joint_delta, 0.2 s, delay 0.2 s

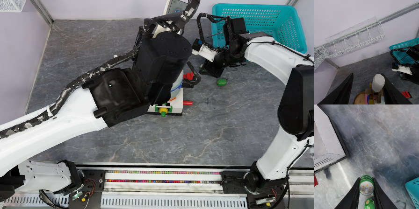R joints 10 113 82 -41 -24 -48, 419 -163 62, 22 45 -87, 87 -48 -3, 25. L joints -61 88 84 -16 -57 3, 330 6 358, 98 -4 -20, -11 -93 -34, 60. Camera 5 -2 693, 38 3 -92, 1 -100 -3

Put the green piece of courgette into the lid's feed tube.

R523543500543586567497
